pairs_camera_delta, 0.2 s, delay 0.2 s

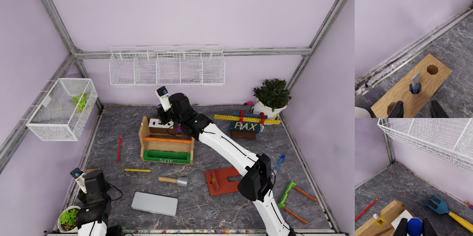R -76 -48 807, -59 -31 75, 77 -50 39, 17. L -360 277 747, -60 -1 80, 64 -60 47, 29. Camera 872, -2 -64 -77

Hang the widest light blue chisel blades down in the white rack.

R: position x=+1 y=+9 z=+12 rotation rx=-0.2 ry=-0.1 rz=+0.2 grip=-17 | L: grip=+1
